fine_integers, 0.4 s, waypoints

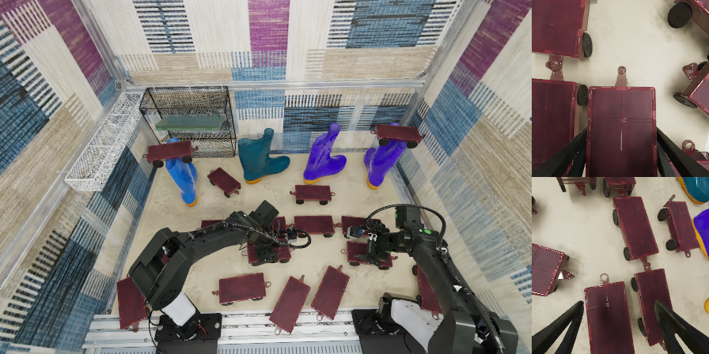R 220 -259 104, 37 46 -81, 92 -30 26, 92. L 219 36 61, 3 -40 -92, -99 -12 2, 75. Camera -114 57 879, 63 0 -78, -2 -100 -2
21984,-25858,10357,-22479,-17791,-9157,9196,21940,3557,6106,21245,-18672,4232,7457

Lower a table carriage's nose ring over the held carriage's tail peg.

20637,-29624,9580,-20273,-17321,-6532,9260,22413,1441,4016,19864,-18832,5262,6382
